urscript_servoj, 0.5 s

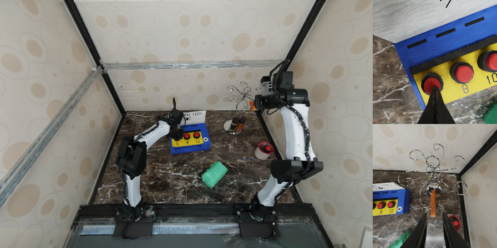R joints -4 100 128 -74 -4 -5, 427 -322 383, 69 2 -72, 4 -100 1, 27. L joints -27 112 91 -47 -3 -13, 413 104 120, 36 -11 -93, -24 -97 3, 0. Camera -135 40 883, 65 1 -76, 0 -100 -1
servoj([-0.0716, 1.7494, 2.2392, -1.2868, -0.0666, -0.0904]) # right
rq_move(180) # right
servoj([-0.4755, 1.9612, 1.5853, -0.8193, -0.0541, -0.2227]) # left
rq_move(255) # left

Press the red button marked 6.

servoj([-0.0716, 1.7493, 2.2392, -1.2910, -0.0666, -0.0906]) # right
rq_move(178) # right
servoj([-0.4785, 1.9810, 1.5657, -0.7805, -0.0887, -0.2386]) # left
rq_move(254) # left
